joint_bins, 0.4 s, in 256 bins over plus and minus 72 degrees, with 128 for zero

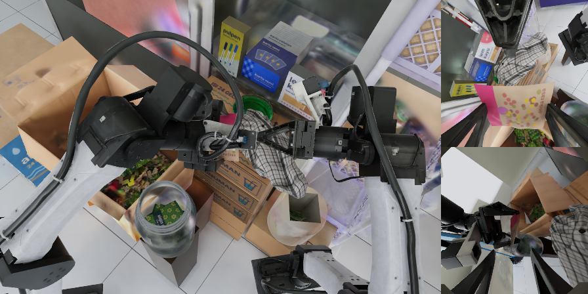R joints -9 62 86 -74 -68 10, 204 -180 820, 38 88 -29, 40 -43 -81, 55. L joints -59 112 141 -74 6 53, 233 -105 789, 29 -66 -69, -82 19 -53, 82. Camera -81 -10 1297, 49 -15 -86, -16 -98 8

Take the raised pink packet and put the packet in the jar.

137 129 126 139 134 138 153 128 128 128 128 128 128 216
